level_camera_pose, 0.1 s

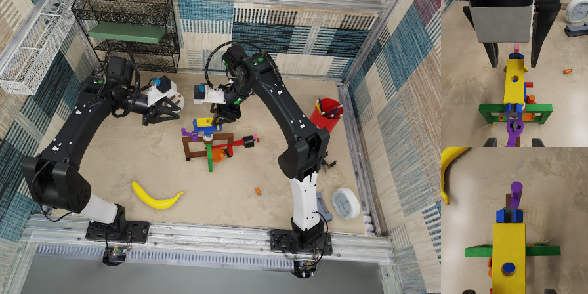R -5 694 505, -54 84 -6, -9 2 100, 46. L -122 656 489, 86 51 9, 11 -1 -99, 24. Camera 946, 2 87 49, 100 -2 0
R499674376446584494491502600046 L469664372586551509511499401024

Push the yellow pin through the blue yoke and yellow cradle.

R499673376446584494492502600047 L469664372586550509511499401024
